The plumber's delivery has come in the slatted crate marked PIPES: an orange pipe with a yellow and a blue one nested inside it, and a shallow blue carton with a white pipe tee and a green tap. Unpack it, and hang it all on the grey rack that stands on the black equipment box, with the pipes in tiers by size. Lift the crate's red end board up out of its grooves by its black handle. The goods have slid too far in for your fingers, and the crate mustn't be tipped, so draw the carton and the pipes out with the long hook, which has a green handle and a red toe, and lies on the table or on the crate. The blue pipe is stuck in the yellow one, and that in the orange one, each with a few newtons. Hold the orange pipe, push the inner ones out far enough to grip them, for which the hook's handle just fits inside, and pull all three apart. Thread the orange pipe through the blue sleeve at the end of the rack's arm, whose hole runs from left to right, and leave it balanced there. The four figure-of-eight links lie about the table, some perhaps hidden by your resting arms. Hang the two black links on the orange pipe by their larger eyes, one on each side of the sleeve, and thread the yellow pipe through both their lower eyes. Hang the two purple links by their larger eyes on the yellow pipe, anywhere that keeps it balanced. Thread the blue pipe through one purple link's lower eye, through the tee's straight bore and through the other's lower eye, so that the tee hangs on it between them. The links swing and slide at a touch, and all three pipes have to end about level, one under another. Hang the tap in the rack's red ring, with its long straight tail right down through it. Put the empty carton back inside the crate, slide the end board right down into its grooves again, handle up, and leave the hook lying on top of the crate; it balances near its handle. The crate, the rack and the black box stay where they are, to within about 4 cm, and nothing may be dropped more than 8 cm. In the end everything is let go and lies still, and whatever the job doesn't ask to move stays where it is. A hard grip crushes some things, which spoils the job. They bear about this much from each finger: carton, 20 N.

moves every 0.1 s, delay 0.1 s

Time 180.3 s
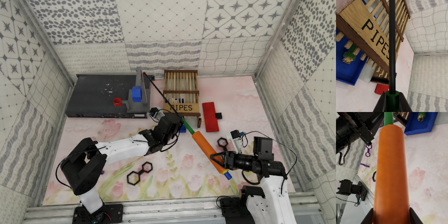C555 R541693329417542536554575538041 L509693378539549577547417529017

L502496502
L501498501
L501498501
L501498501
L501498501
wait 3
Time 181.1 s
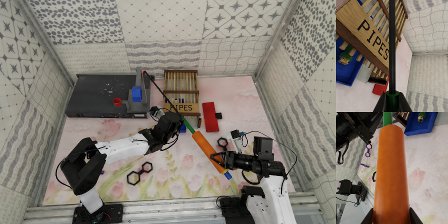C555 R541693329417542536554575538041 L510692378540548578546416528017

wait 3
L500501501
L501501503
L501501503
L500502503
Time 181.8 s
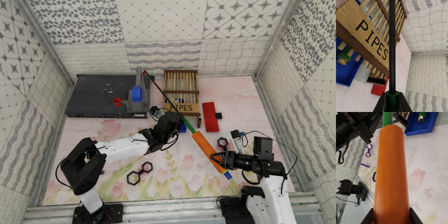C555 R541692329416541536554575538041 L510691379541548578546416528017

L500503502
L500503502
L500503501
L500503501
L500503502
L500503501
L500503501
L501503501
L501503501
L501502501
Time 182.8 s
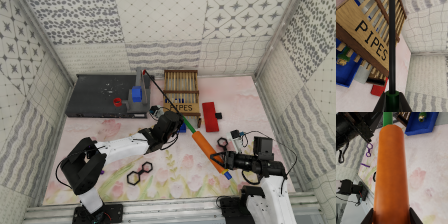C555 R541692329416541536554576538041 L510691379541548578546416528017

L500502500
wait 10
L500501498
L500501496500499501490
L502500493
L502499492
